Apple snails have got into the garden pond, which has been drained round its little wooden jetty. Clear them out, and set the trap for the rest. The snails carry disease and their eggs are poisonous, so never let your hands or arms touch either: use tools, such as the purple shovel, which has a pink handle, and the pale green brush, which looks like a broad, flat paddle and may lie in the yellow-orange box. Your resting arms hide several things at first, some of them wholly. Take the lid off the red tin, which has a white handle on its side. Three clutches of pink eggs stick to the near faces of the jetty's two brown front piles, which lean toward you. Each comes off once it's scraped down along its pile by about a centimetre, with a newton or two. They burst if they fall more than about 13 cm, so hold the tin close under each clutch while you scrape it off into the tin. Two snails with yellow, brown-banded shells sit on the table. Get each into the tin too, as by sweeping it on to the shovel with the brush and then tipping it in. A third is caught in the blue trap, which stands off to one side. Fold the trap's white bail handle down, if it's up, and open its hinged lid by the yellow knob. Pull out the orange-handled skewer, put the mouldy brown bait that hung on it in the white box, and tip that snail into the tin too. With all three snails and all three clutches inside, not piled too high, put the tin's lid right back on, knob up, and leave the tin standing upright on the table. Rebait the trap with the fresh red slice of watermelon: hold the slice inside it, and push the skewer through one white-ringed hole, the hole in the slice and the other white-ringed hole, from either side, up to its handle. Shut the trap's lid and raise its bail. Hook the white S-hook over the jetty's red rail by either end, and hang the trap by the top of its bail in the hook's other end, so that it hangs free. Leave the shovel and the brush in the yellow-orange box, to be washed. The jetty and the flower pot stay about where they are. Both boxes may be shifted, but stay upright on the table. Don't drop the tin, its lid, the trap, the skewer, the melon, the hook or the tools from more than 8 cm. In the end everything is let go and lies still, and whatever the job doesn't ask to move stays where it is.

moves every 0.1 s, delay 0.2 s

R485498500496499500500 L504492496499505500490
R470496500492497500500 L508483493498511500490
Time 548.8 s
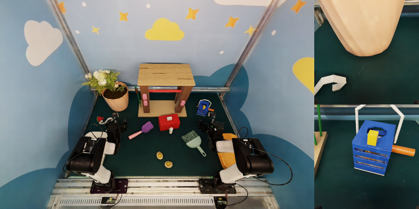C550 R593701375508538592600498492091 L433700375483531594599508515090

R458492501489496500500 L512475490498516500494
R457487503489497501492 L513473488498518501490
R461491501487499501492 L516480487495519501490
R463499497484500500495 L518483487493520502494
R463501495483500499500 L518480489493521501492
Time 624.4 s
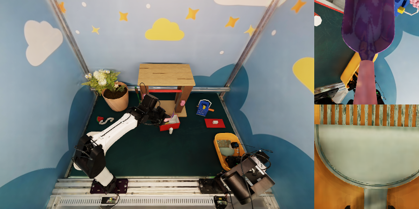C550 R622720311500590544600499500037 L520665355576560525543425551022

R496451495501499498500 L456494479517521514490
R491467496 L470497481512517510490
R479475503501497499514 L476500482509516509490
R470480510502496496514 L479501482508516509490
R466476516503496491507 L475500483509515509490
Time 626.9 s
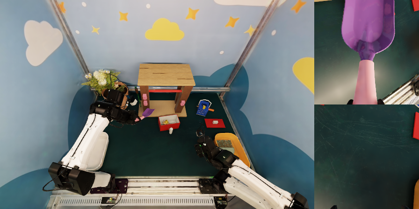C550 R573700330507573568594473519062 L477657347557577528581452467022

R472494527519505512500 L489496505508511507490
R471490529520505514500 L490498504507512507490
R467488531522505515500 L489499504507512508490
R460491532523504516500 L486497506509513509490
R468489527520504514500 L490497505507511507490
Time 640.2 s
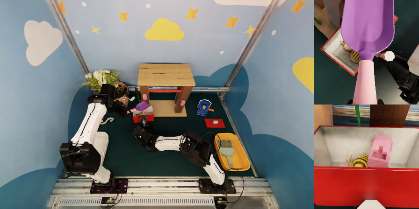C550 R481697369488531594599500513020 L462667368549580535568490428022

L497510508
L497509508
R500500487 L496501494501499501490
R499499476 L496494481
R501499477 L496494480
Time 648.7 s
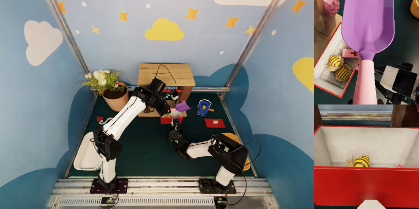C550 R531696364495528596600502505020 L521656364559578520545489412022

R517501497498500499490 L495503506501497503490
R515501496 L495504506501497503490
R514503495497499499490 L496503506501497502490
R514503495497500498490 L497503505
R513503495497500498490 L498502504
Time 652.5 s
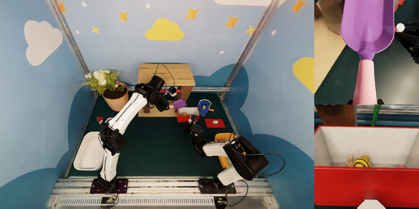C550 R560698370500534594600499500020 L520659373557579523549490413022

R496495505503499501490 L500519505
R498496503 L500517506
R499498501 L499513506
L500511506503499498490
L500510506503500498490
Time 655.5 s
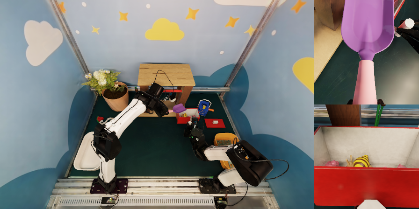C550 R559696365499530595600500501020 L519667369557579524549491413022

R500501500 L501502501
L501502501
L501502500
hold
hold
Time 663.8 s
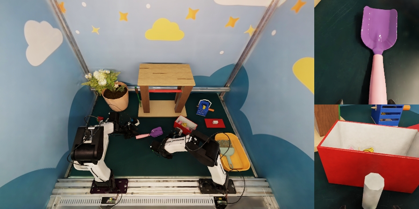C550 R541711352553532579584493447046 L470710357578560519531489406041

R485499498494488501500 L469494502497499512500
R483500499494487502500 L469498499495500512500
R482502499493485501500 L467500497493499513500
R483503496491483501500 L458497503493498515500
R482501498493486503500 L468500501495498512500
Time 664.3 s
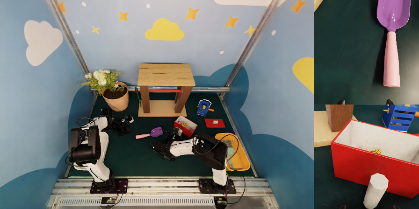C550 R540710350543534584590485460046 L457706360568571520536491407039

R479500499493486504506 L469502500494499512500
R478500499493484503506 L467504499492500513500
R480501496492482502500 L458501506492499515500
R481500497494485503500 L467501504494499512500
R479499498494485504500 L468503502493500513500
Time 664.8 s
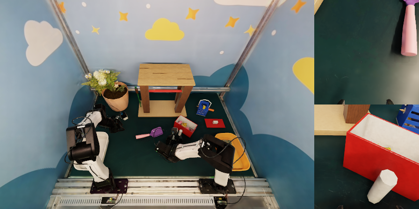C550 R539711349533539586594476475051 L442704365555581520541494409039

R477499498493483503500 L467505501492501514500
R478500496492481503500 L459505508492500516500
R480499497494485504500 L468505504494500512500
R479498498494484504500 L468506504493501513500
R478499498493483504500 L467507505492502514500
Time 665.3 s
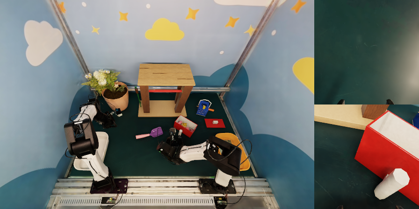C550 R536711347521544587595470492051 L428703370541589517543498410039

R478498496492481503500 L460507512492502516500
R480497498494485504500 L469507506493501513500
R479497498494484504505 L468507504492501513500
R480498497494483504505 L466507505491502514500
R480498496493481503500 L459507512492502517500
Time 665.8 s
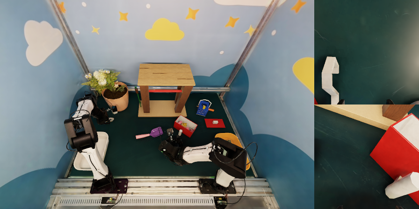C550 R533711346510550586594466509053 L416704374527595512542499409039

R482497498495485505500 L469507506493502513500
R480496498494485505500 L469508503492502513500
R479496497494483504500 L466507504491502514500
R479496496493481504500 L458507511491502517500
R481496496494485505500 L468507505492501513500
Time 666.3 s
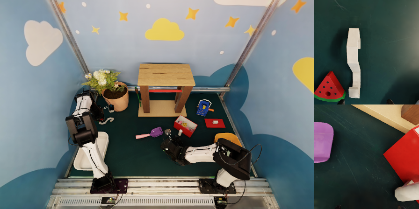C550 R530712345499557582589463526055 L404705381511599507539502408039

R478496496493482503500 L482507495493500508500
R475497496491478502500 L494505489493500504500
R470496499489474501500 L497504491495500502500
R464492501489472501500 L498503492496500501500
R457490504489470502500 L499503494496500501500
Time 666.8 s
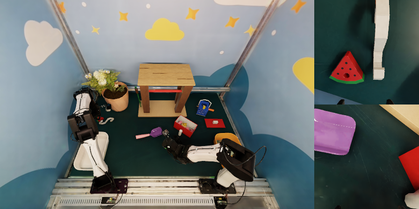C550 R528714344489566575581462545055 L396706384501600503539502408039

R454491504489469501500 L499503495497500501500
R455495504488468500500 L499503497
R457501502486468498500 L500503499
R459504500486468497500 L500503500
R460503499486468498500 L500502500
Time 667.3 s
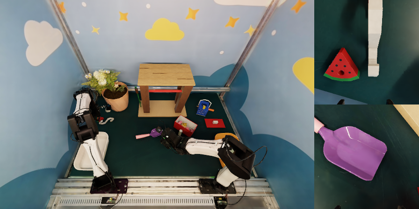C550 R517710348473575560562465571055 L395707382500600500539500408039

R460502498486468498500
R461501498485469498500
R461501497485469498500
R463501496485469498500
R465503494484469498500
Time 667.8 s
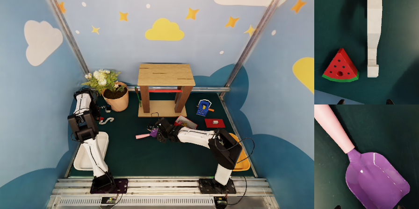C550 R505710353465585539533472590055 L395707382500600500539500408039

R467503493484469497500
R476503489487477499500
R480503488487478500500
R482504487487480500500
R478502492487480501500
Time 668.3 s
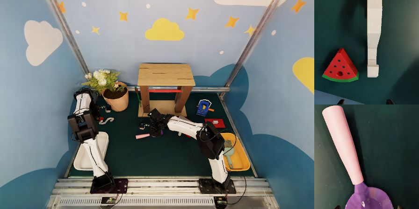C550 R496710356464591519505481598055 L395707382500600500539500408039

R483502491489485502500
R486502488489487502500
R487501488490488502500
R484500492490488503500
R484501492490488503500
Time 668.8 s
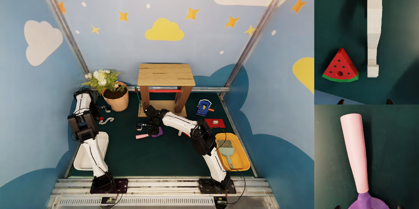C550 R492710357467594507489488599055 L395707382500600500539500408039

R485502491490488503500
R486503490490489503500
R489503489491492503500
R491502489491494504500
R493501489492496505500
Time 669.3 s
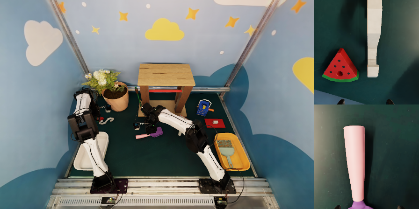C550 R488710358469595501478492597055 L395707382500600500539500408039

R491501490493497506500
R491501491494497506500
R490501492494498506500
R491501493494498505500
R493501495495498504500
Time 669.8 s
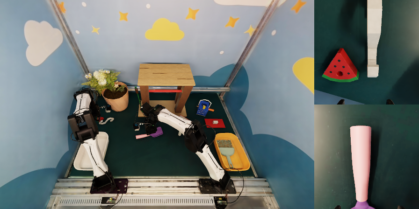C550 R488710357470595497476495597055 L395707382500600500539500408039

R495500496497499503500
R497498498
R498497499
R499498500
hold
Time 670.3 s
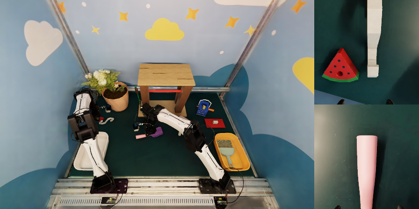C550 R487711355467594492475499597056 L395707382500600500539500408039

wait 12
R497511499 L504510497
R493523498 L508520494
R491534496 L507518493
R490540496 L505502500
R490534495 L500487508506499502500
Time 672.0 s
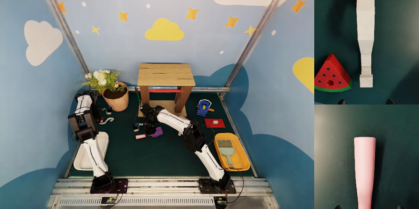C550 R486714356466594494476498597056 L397716378503600494539494408039

R493528494 L500485507506499502500
R497520495 L501485505505499501500
R499514496 L502485504504500501500
R500514496 L502487502503500501500
R501514495 L502493501
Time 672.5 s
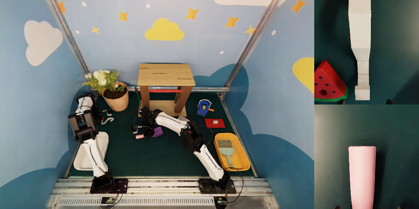C550 R483719356464593495476496597056 L396714380501600498539498408039

R502514495 L502504499
R502511495 L502512499
R501506496 L501524499
L500532500
R499499500500499501460 L499527501
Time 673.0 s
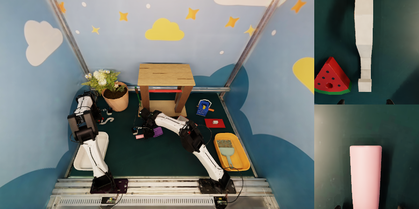C550 R484723355467594493476498597056 L397714380501600500539500408039

R500499501500499501460 L499519502
R500499501500499501471 L498512504
R500499500500499501487 L499511501
R500499500500499501488 L500511499
R500499500500499501488 L500511498
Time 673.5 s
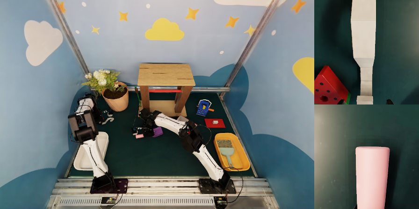C550 R483723355466594493476498597021 L397718381500600502539502408039

R501494500 L500511498
R501488500 L500511498
R503473499500500500490 L501510497
R505459499500501500490 L500507498
R504457500 L500503499
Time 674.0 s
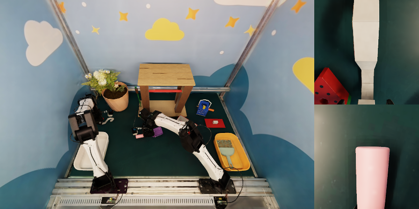C550 R484723354467594493475499597021 L397720380500600501539500408039

R516456499502507502490 L500500500500500500476
R529457496502512503490 L500500500500500500476
R536455495502515503490 L500500500500500500487
R536455503505518504490 L500500500500500500485
R535460509507519505490 L500500500500500500485
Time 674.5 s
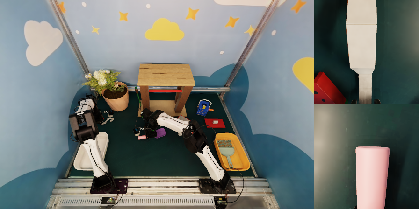C550 R493717348471595489481505598021 L397720380501600500539500408015

R539468505506520504490 L500500500500500500489
R525474507505515504490 L500500500500500500489
R524474508506515504490 L500497500500500500489
R527473507506516504490 L500493499
R538473501505519503490 L500490499
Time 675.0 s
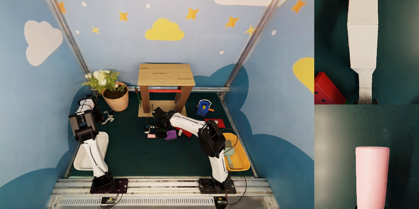C550 R506710348468595497500503600021 L397720380501600500539500408012

R528472505505515503490 L500490499
R527472508506516503490 L503479498501499500490
R529474506506516503490 L505469497503498499490
R540477500504519502490 L508458496504498499490
R530477503505515502490 L507459499505498499490
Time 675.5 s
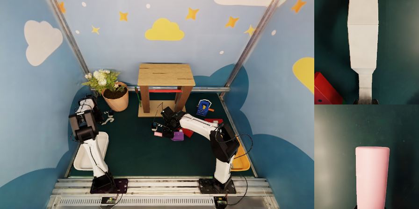C550 R519707346468595503517502598021 L397720379502600498539497408012

R529475505506515502490 L517457494510496497490
R531477504506516502490 L526460488513494495490
R540478499504518501490 L535462481515492493490
R531479502504515501490 L526467493515493495490
R532479502504515501490 L525469498517492495490
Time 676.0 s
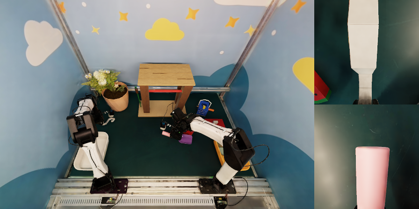C550 R533703344469595509535502594021 L405712372506600502544499410012

R535482498503516500490 L527472497518491494490
R543483494503518500490 L533472488518490493490
R533483498503514500490 L525472496516493495490
R533484498503514500490 L525469499517492494490
R536487497503515500490 L526471498518491493490
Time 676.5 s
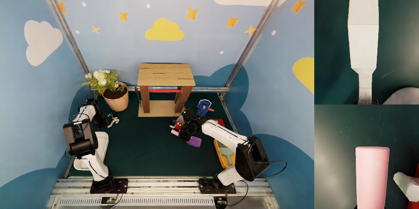C550 R547699343471594517552501585021 L417706364512598515552507415012

R544489493502518499490 L534473488518490492490
R534488495502514499490 L526473494516493494490
R532488496503514500490 L526471498517492494490
R536492495502515500490 L527472498518491493490
R543494492502517500490 L532473489518489491490
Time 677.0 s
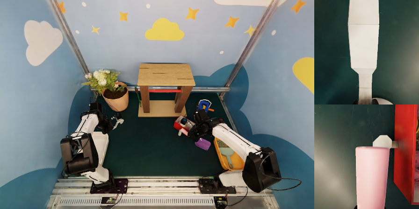C550 R559698342474594522565500576021 L427701359516594529559515421012

R533492495502513500490 L525473495516492493490
R530492495503512499490 L524471497517491493490
R533493494502513499490 L526472496517490492490
R541495491502516499490 L532473488518489491490
R533493494502513499490 L523473494515491493490
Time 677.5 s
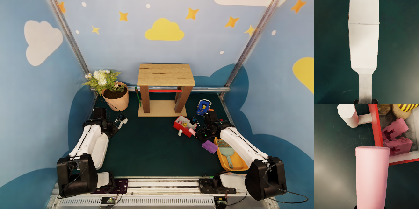C550 R572699340479594525578501563021 L438696352519588543568520429012

R531494493502511499490 L521472497516489493490
R534494493502512499490 L521473498516487493490
R542496491502515499490 L528473491518487493490
R545495490503516499490 L530468495520486491490
R543495491503515499490 L527466503521483490490
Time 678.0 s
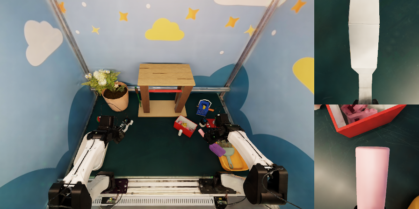C550 R588699338485595529590500544021 L453691345523581554573522436012

R542495491503514499490 L526467508520482489490
R541495492503514500490 L526467516520481488490
R541495491502513500490 L526465523522481487490
R540496492502513500490 L526463529523480486490
R538500494502513500490 L527463534523481485490
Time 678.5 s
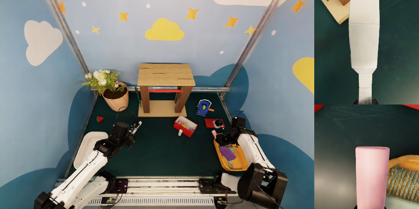C550 R606700335493594532598499521021 L468685342524569568580525446012

R537501496502512499490 L527460537523481484490
R537501499504511498490 L528457539524482483490
R527498502504507498490 L519456532521485485490
R518503504504504498490 L522450533522487484490
R510509505504502498490 L526444534524487482490
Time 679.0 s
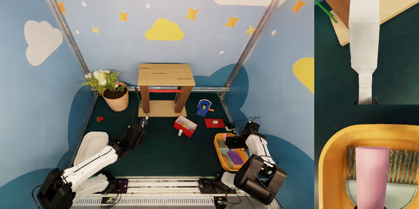C550 R621703331498595531600501503021 L480685350519558579588527460012

R508515505504502498490 L533444537525487481490
R506511504503501498490 L525451528521489484490
R507510506504501498490 L523448529521488483490
R508510507504501497490 L525445530522487482490
R507515506504501498490 L532445533524487481490
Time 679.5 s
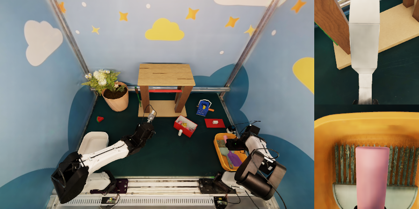C550 R622710331499595531600501501021 L490679359516544588593524471012

R506510505503501498490 L523452525520489483490
R507509506504501498490 L521451524520489482490
R507509507504501497490 L522447525521488481490
R506513506504500497490 L528447528522488481490
R505511505503500498490 L521453522519490483490
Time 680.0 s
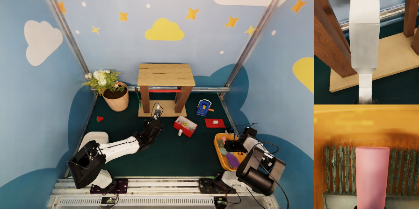C550 R622717331499595532600501501021 L502673368512529595596519482012

R506503506504500498490 L515454518517490484490
R507498507504501497490 L511454516516490486490
R507498507504501497490 L512456515515491486490
R507498507503501497490 L510462512513492488490
R507498507503501497490 L505466509512493490490
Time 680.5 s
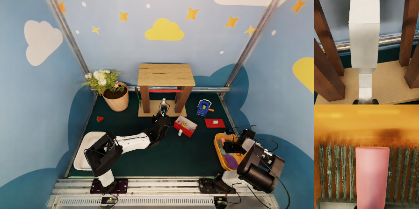C550 R622720331498595531600501501021 L512667376508514599599511491012

R507498507503501497490 L503467508511493491490
R508498506503501497490 L503468507510494491490
R508498506503501497490 L503469507509494491490
R508498506503501497490 L503470506509495491490
R507498507503501497490 L503471506509495492490
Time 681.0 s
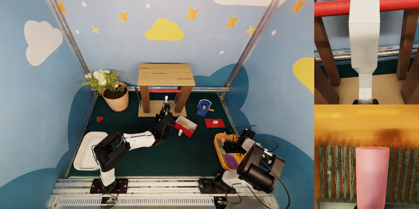C550 R622720331498595531600501501021 L515665379505508600600507495012

R507498507503501497490 L501473504508495492490
R507498506503501497490 L499475503507496493490
R508498506503501497490 L497475501506496493490
R508498506503501497490 L496476501506497494490
R508498506503501497490 L496476501506497494490
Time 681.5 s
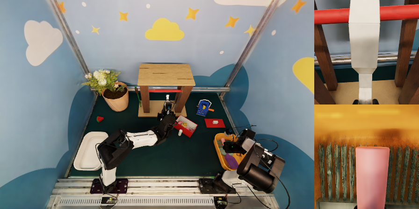C550 R622720331498595531600501501021 L517663380503505600600505496012

R508498506503501497490 L497476501506497494490
R507498507503501497490 L497479501505497494490
R507498507503501497490 L498484501503498496490
R507498506503501497490 L498491500
R508498506503501497490 L499496499
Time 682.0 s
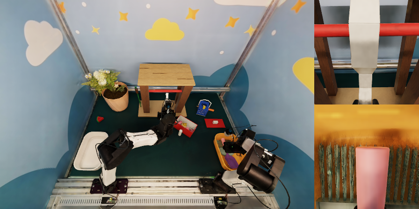C550 R622720331498595531600501501021 L516658380501500600600501499012

R508498506503501497490 L499498499
R508498506503501497490 L499498499
R507498506503501497490 L499498499
R507498507503501497490
R507498507503501497490 L499498499
R508498506503501497490
R508498506503501497490
R508498506503501497490
R507498507503501497490
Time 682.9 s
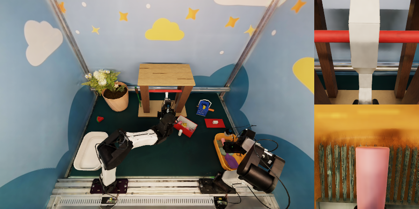C550 R622720331498595531600501501021 L516657380500500600600500500012

R507498506503501497490 L501502500
R508498506503501497490 L501503500
R508498506503501497490 L500502500
R508498506503501497490
R507498507503501497490
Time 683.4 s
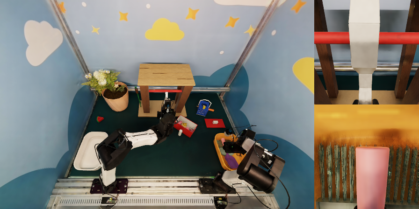C550 R622720331498595531600501501021 L516657380500500600600501500012

R507498507503501497490
R507498506503501497490
R508498506503501497514 L500502511501500500490
R508498506503501497507 L501502521502500499490
R507494506503501497520 L503502530
R504490502502501498512 L503503537503500499490
R502477498501501499508 L504507535
R502464496 L506508530
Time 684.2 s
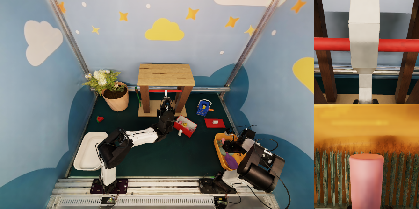C550 R623720332500594534600500501041 L515656386499498600600499501012

R502451495 L507507521
R502446494 L507506516
R499453499500500500508 L506506511
R496462505500500501508 L505507509
R495475507500501501526 L504508510
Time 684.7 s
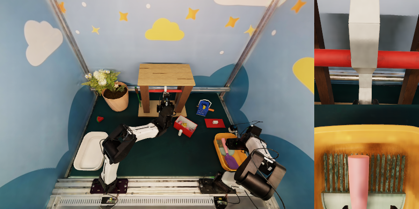C550 R625706333503593537600497500045 L515656392500497600600499500012

R495484507500501501522 L503510511
R495490507500502501531 L503513514
R498490510501502500521 L502516516
R499488524505504497511 L503517514
R499486537508505495500 L503517511
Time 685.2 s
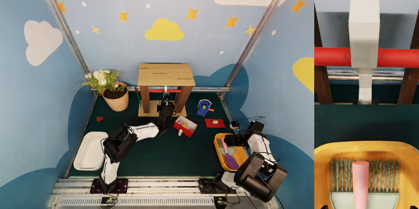C550 R624701336502593537600498500089 L515658394500498600600499500012

R500485547511506494500 L504515509
R504485538510507494500 L503512508
R504484540512509494500 L503515507
R500483543514510493500 L502517507
R495484549516510492500 L502520507
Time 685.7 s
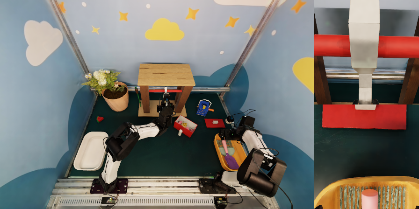C550 R621701348506590544600495497090 L516661395500497600600499500012

R498486539514509494500 L501520506
R499487538515511494500 L501519506
R498489539515511494500 L500517505
R493490545516511494500 L500517505
R496489537514509495500 L500518506
